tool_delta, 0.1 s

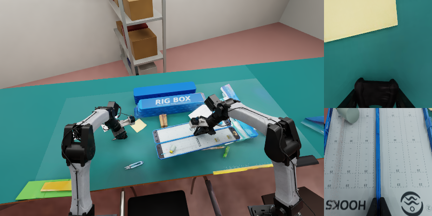R 166 736 448, -62 76 -17, -24 2 97, 6. L -264 835 509, 20 98 6, 50 -5 -86, 50. Camera 848, -2 76 65, 100 3 0

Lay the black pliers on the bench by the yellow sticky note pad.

R500500500500500500494 L497489504504499497460
